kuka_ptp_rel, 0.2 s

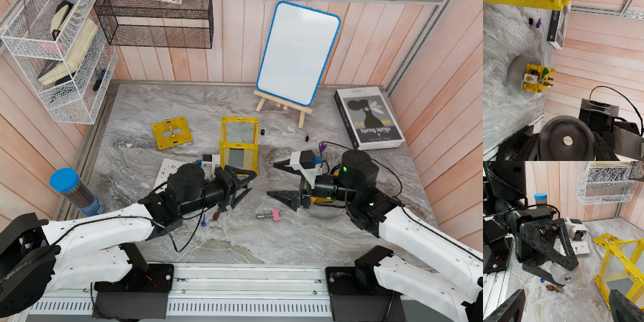R joints 31 52 24 14 -44 -10, 189 -51 230, 23 96 -17, 97 -24 1, 73. L joints -51 62 23 24 11 -95, 201 8 197, 46 -86 -24, 23 -15 96, 44. Camera -151 41 839, 54 -2 -84, 1 -100 2

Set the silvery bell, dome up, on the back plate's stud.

R: PTP_REL {A1 -0.02, A2 0.14, A3 -0.04, A4 0.20, A5 -0.02, A6 0.00}
L: PTP_REL {A1 -0.08, A2 -0.26, A3 0.04, A4 -0.53, A5 -0.29, A6 0.23}
L: GRIP(0.0)
